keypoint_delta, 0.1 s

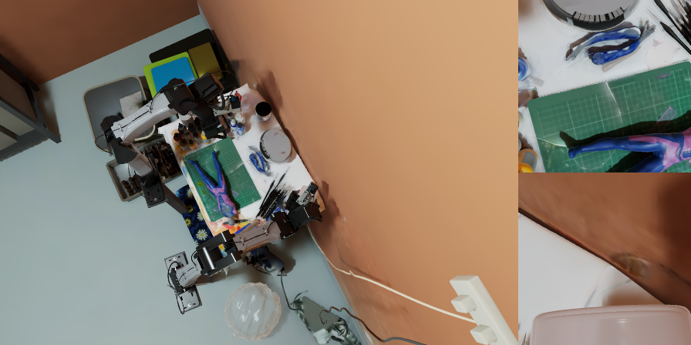R 182 1369 283, 39 66 65, 86 0 -51, 66. L -127 1177 493, 43 90 -9, 23 -20 -95, 92. Camera 1450, 0 96 27, 100 0 0

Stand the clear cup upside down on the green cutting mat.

R489490506486463523488464548 L530504498499472465526500462
